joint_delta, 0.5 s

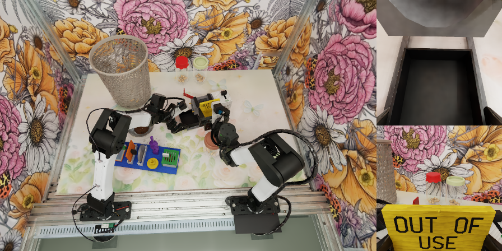R joints 31 94 24 70 15 0, 377 -136 178, 97 26 1, 26 -97 -1, 88. L joints -27 128 77 2 37 34, 418 -19 23, 20 -78 -59, -97 -25 0, 95. Camera -155 -19 937, 51 -2 -86, -4 -100 0

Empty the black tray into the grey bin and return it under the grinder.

R500500499500500500489 L525439431753625356478
